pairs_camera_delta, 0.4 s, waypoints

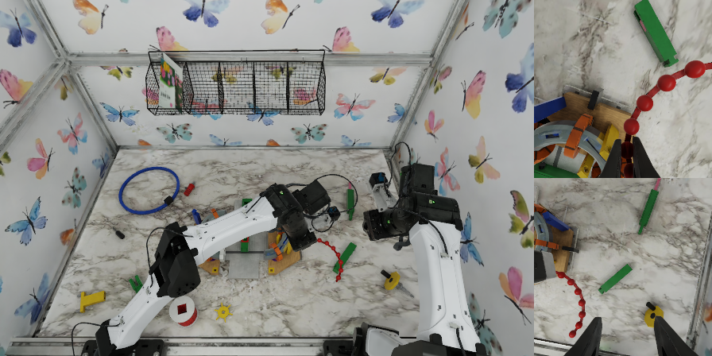R 273 118 742, -7 25 97, 98 -14 11, 51. L 104 175 834, 30 50 81, 33 74 -58, 12. Camera 883, 0 -63 -78

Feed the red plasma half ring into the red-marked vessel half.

R: grip=+1 | L: position x=+23 y=+55 z=+20 rotation rx=-1.4 ry=+3.3 rz=+6.8 grip=-12
